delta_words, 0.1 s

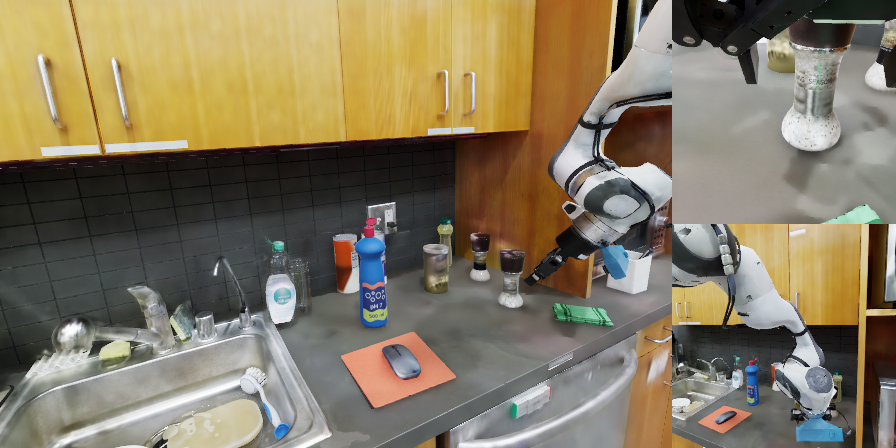R 483 352 796, -47 77 44, 69 1 73, 87. Camera 441, -2 21 98, 100 8 0

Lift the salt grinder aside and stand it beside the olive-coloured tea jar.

R left 24 down 35 away 27 tipnear 1 tipright 1
